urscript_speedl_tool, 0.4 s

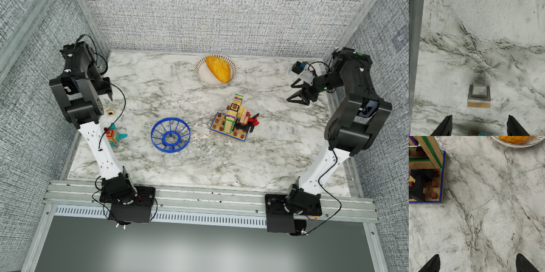R 342 691 548, -61 75 26, 39 0 92, 70. L -426 784 582, -2 100 -8, 95 4 30, 51. Camera 865, 0 89 46, 100 0 0

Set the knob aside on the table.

speedl(in_tool([-0.001, -0.002, 0.001, 0.01, 0.00, 0.00]), a=5) # right
rq_move(64) # right
speedl(in_tool([0.002, -0.006, 0.000, 0.02, 0.01, -0.01]), a=5) # left
rq_move(114) # left
